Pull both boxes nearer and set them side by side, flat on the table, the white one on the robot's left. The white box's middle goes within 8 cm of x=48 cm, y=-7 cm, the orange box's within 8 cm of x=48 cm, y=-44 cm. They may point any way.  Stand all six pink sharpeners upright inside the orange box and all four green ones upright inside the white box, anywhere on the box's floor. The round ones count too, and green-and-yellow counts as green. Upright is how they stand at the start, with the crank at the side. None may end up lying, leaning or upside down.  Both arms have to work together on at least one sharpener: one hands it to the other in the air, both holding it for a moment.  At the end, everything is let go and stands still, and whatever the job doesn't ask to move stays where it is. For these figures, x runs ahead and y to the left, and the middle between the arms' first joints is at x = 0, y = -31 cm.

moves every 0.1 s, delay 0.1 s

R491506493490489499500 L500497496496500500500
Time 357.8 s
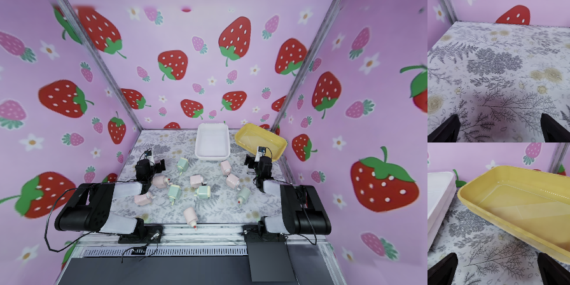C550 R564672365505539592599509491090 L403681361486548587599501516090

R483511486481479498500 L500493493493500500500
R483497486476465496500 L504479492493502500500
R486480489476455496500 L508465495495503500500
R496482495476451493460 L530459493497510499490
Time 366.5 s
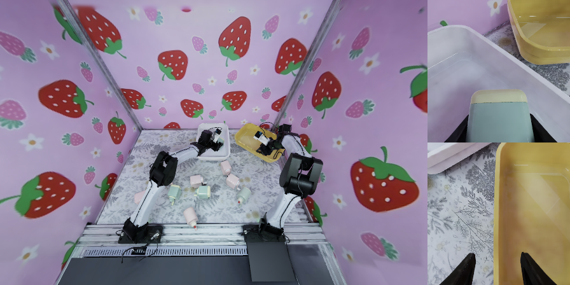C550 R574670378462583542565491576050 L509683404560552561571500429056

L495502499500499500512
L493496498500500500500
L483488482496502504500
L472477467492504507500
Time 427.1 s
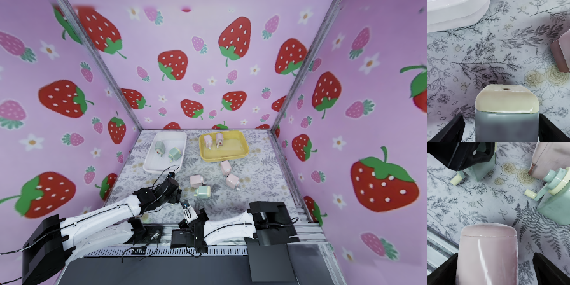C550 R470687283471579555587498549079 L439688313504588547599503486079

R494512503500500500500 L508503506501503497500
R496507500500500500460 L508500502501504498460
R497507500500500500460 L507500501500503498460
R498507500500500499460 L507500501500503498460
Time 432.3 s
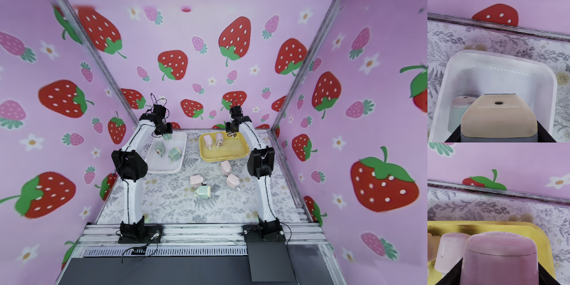C550 R530661418492578562599499513055 L416658405491587549598500518056

L501505500
L500505500
L500505500
L501505500
L501505500
L501505500
L500505500
L501505500
L500505500
L500505500
R498498507506501501490 L502506510505500500490
R496498514511501502490 L503508520511500499490
R496529513509501502490 L503535518510500499490
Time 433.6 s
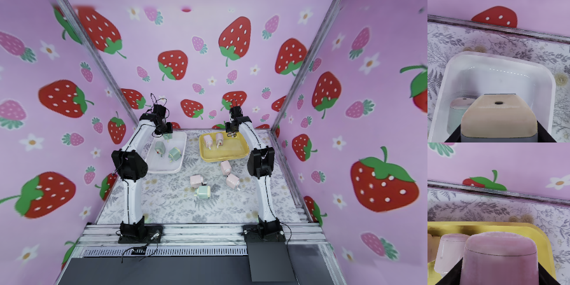C550 R530663418492577563599499513055 L416660407491586550598500518056

R496554512507501502490 L502552513509500499490
R497562505503500501490 L501556503504500500490
R498559500500500500490 L500551500502500500490
R498538501500500500490 L500527502502500500490
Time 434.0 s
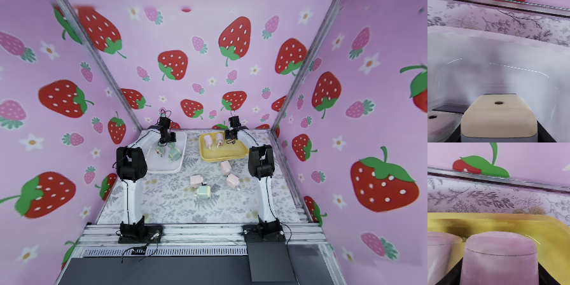C550 R531680417493578563599499513055 L417682405491588547598501518056

R498528502500501500490 L500518500501500500490
R498523501 L500512499
R499523499 L499513496
R499524497496500500514 L499513495498500501514
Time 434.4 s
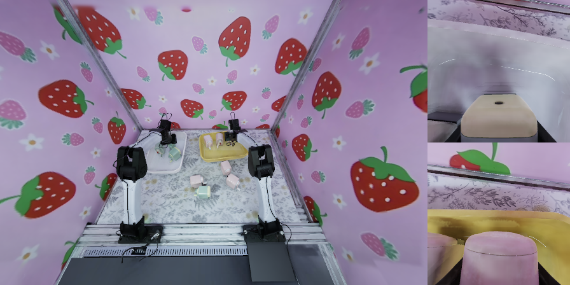C550 R530683418492576564599499513055 L417686406491587549598500518056

R499523497496500500514 L499512495498500501513
R499515495496500500513 L499505491497500501512
R500509492496501499500 L499500486496500501500
R503493474494501499500 L502482473495501501500
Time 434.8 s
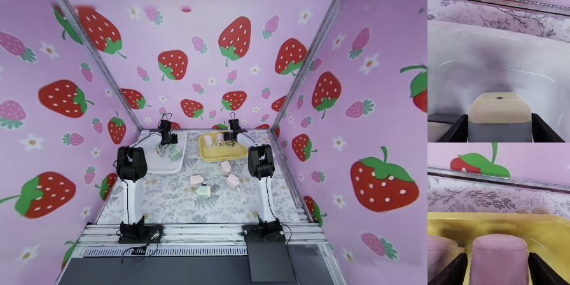C550 R530683419492575566599500513068 L417686407491586550598500518068

R505477457492502498500 L506463462494502502500
R504462446491502498500 L516445458498512500500
R503450446493502499500 L524436462503521499500
R498458436491501499511 L535445450507538499509
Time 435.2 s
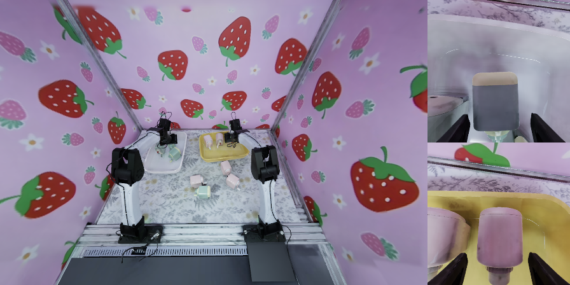C550 R531675409492577563599499513068 L420676399494587550599500513068

R495477422486500498511 L544458439509553501509
R491500409482499496506 L551480421508562501505
R489511404481499496500 L555489416509566500500
R490516403481499496500 L553497410508566498500
